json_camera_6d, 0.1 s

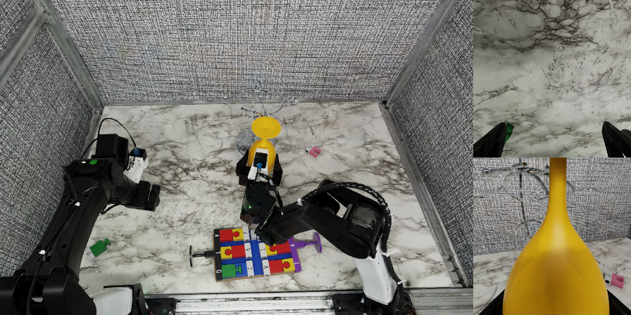R 73 -3 841, 19 -83 52, 98 16 -9, 79. L -261 112 776, 4 34 94, 99 13 -9, 93. Camera 844, 0 -57 -82
{"right": {"position": [0.073, -0.003, 0.841], "rotation": [0.009, -0.528, -0.849, 0.982, 0.164, -0.091], "gripper": 0.079}, "left": {"position": [-0.261, 0.112, 0.776], "rotation": [0.150, -0.931, 0.333, 0.988, 0.126, -0.092], "gripper": 0.093}}

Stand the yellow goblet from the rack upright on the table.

{"right": {"position": [0.073, -0.003, 0.841], "rotation": [0.010, -0.530, -0.848, 0.982, 0.163, -0.090], "gripper": 0.069}, "left": {"position": [-0.261, 0.112, 0.776], "rotation": [0.150, -0.931, 0.332, 0.988, 0.126, -0.093], "gripper": 0.090}}
